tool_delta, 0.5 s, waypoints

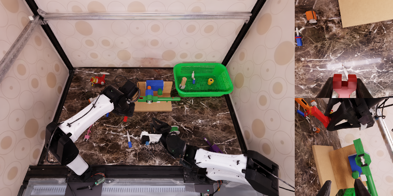R 30 728 309, -53 16 83, 29 -89 35, 33. L -110 746 376, 6 98 21, 99 -3 -16, 31. Camera 912, 0 85 53, 100 0 0

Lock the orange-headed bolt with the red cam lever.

R557494522486503474501 L498507485498501500469
